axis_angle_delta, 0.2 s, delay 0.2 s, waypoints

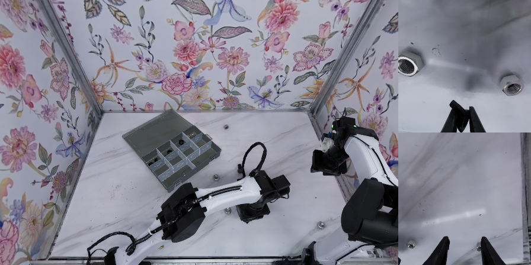R 303 -396 138, 13 0 -99, -26 -97 -3, 40. L 173 -134 39, -1 1 -100, 22 -97 -2, 17. Camera -124 40 870, 64 0 -76, -1 -100 -1

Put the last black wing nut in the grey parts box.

right position: 0.0 0.1 0.0; rotation: 0.40 0.91 0.08 0.4; gripper: 4.0
left position: 4.9 6.5 7.7; rotation: -0.91 -0.40 0.13 6.1; gripper: 0.0
